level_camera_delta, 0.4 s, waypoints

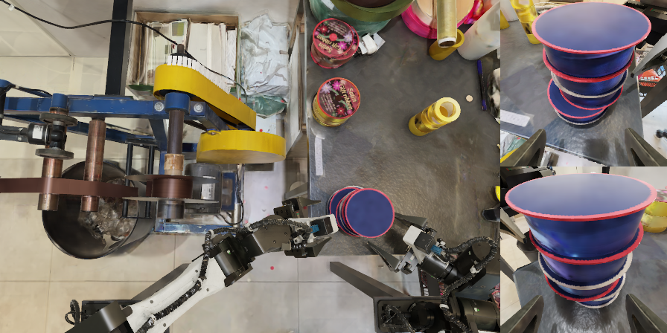R 290 776 -26, -77 32 55, 58 2 81, 77. L 153 764 -6, 87 44 23, 25 2 -97, 75. Camera 843, 0 99 14, 100 0 0

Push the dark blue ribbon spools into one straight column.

R490495515503502500501 L500516495508491474499
